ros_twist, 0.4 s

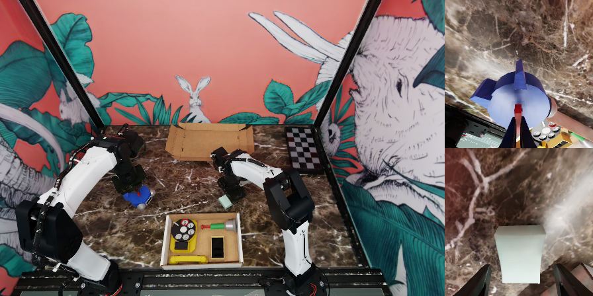R 309 -100 38, 0 0 -100, -84 -54 0, 65. L 272 240 153, -1 1 -100, 56 -83 -1, 7. Camera -126 -58 870, 64 -1 -77, -1 -100 0

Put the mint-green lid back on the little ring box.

right_twist: {linear: {x: 0.001, y: -0.002, z: -0.027}, angular: {x: 0.00, y: 0.00, z: 0.00}}
right_gripper: {position: 0.066}
left_twist: {linear: {x: 0.000, y: 0.000, z: 0.000}, angular: {x: 0.00, y: 0.00, z: 0.00}}
left_gripper: {position: 0.000}
